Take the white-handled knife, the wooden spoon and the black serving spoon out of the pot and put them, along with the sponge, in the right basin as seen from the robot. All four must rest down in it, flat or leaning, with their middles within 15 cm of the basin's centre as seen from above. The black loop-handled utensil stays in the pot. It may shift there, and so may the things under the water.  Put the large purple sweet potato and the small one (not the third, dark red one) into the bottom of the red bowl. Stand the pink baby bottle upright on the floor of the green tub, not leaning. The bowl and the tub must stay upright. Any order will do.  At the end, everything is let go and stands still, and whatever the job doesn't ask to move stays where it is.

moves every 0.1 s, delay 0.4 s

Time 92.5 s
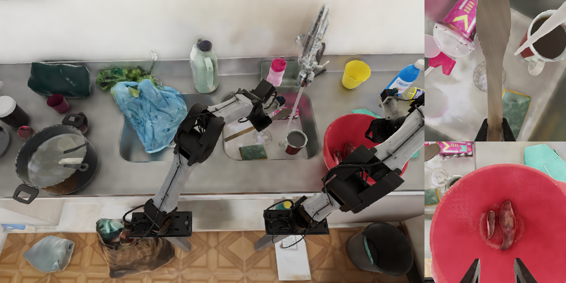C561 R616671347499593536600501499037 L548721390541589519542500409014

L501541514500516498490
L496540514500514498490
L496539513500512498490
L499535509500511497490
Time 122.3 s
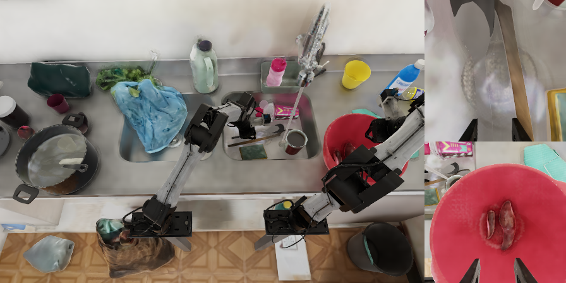C561 R616671347500593536600501499037 L539757394547588499510493401036

L486427521511481495500
L499430532514486492500
L493428534514483493500
L476426524511478496500
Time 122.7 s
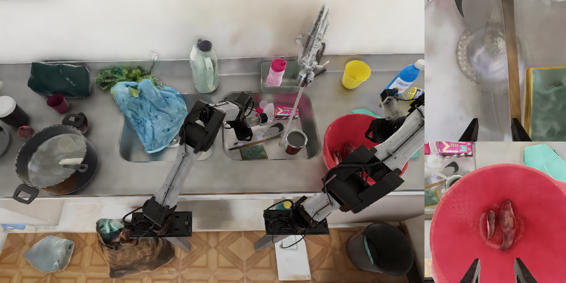C561 R616671347500593536600501499037 L532751389540591499522489403036

L477430522511480496500
L489434528513485494500
L485432526513483494500
L472430517510478496500
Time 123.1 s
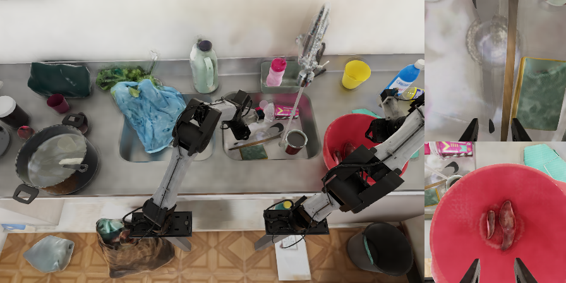C561 R616671347500593536600501499037 L526743387536593505537491408036

L474433517510481496500
L470423520511477495500
L466421517511475496500
L471435512509479497500
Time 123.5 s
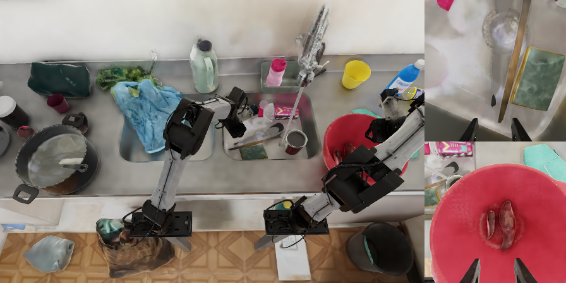C561 R616671347500593536600501499037 L520736387533594510548493412036

L466431510509477497500
L461430508508475498500
L450426502506471498500
L462434507508477497500
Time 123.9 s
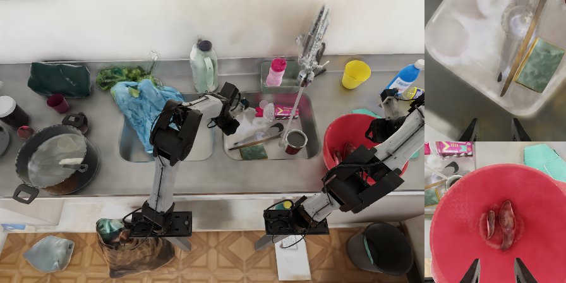C561 R616671347500593536600501499037 L511724386528595516563494423036

L460434504508476498500
L457438499506475499500
L448434496505471499500
L459439502508477498500
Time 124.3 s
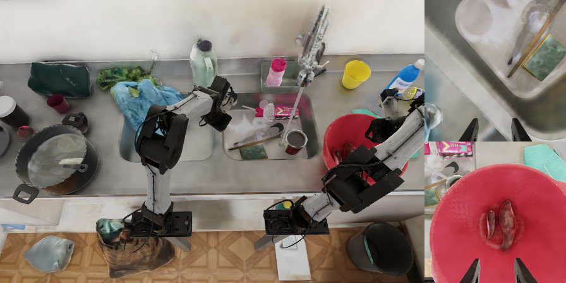C561 R616671347500593536600501499037 L500712384521596520578496437036

L459438501509477498500
L458439500509476498500
L452439498509473498500
L449438499510472499500
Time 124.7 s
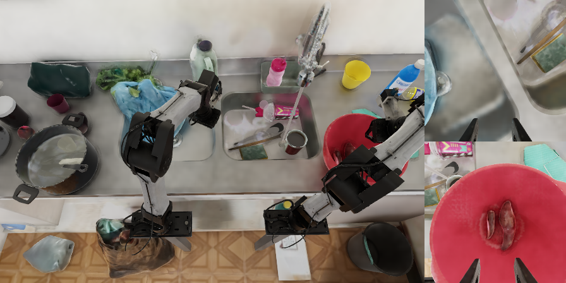C561 R616671347500593536600501499037 L488703380514597519589496455036

L458444499511477499500
L459449498510478499500
L457452496509477499500
L459454498510478499500
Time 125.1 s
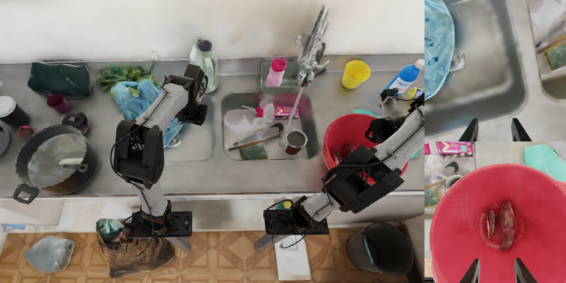C561 R616671347500593536600501499037 L476695377507598517597497475036

L457454497511478500500
L456456494511477501500
L459458496512479501500
L457460495512478501500
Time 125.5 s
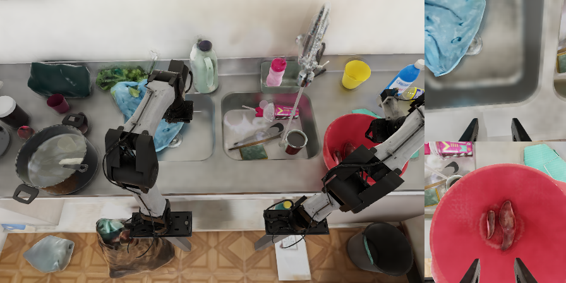C561 R616671347500593536600501499037 L464690374502599514600498496036

L455462494511478502500
L458463495512480502500
L456465494512479503500
L455467493511479503500
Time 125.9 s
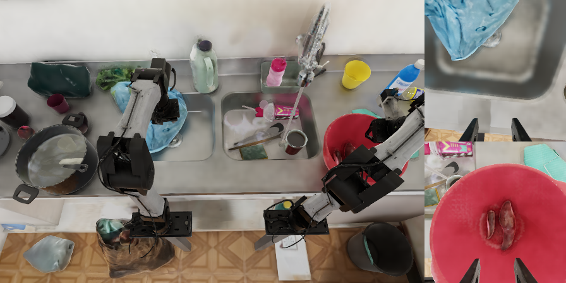C561 R616671347500593536600501499037 L453686371498599512599500515036

L458468494511480503500
L456470493511479504500
L455473493511479504500
L457475493511480505500
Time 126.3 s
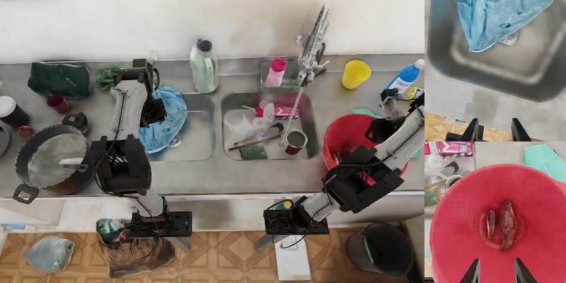C561 R616671347500593536600501499037 L440685367496600508593501536036

L455478492510480505500
L455481492509480506500
L456483492508480506500
L454487492507480506500
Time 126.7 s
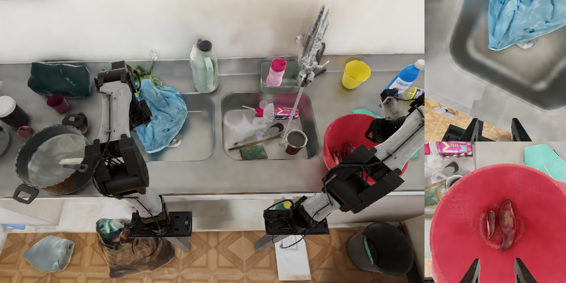C561 R616671347500593536600501499037 L430684364494600505586502551036

L453490492506479506500
L454490494507480506500
L452490494507480507500
L450489495508480508500
